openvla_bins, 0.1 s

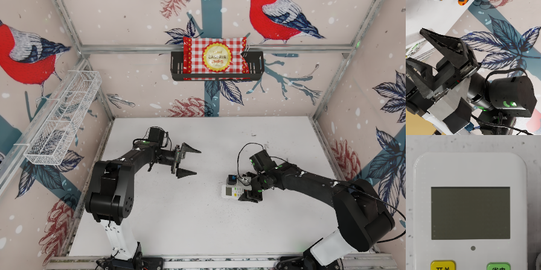R 154 235 882, -49 48 72, 8 -80 59, 54. L -27 108 844, 97 19 15, 21 -97 -13, 83. Camera 885, 0 -64 -77

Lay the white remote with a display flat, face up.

128 130 130 128 127 129 115 128 128 128 128 128 128 228
